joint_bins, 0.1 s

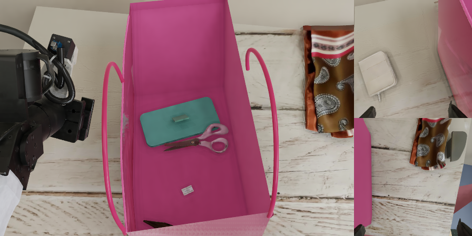R joints -13 78 99 -84 -6 -12, 281 -257 303, 47 4 -88, 10 -99 1, 92. L joints -5 76 67 -42 4 13, 360 225 203, 63 -7 -77, -22 -97 -9, 70. Camera 56 36 802, 42 1 -91, 2 -100 0

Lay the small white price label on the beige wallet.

128 128 128 128 128 128 255 121 131 138 116 128 130 180
